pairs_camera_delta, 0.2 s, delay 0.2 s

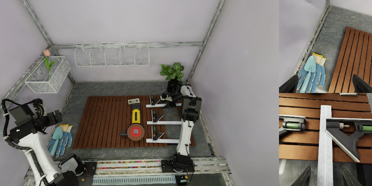R 202 98 1004, -70 48 53, -7 -78 62, 53. L -498 136 683, -25 -5 97, 93 -28 23, 94. Camera 883, 0 -63 -77

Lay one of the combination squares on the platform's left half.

R: position x=+0 y=+1 z=+0 rotation rx=-0.2 ry=+0.1 rz=+0.0 grip=-39 | L: position x=+0 y=+0 z=+0
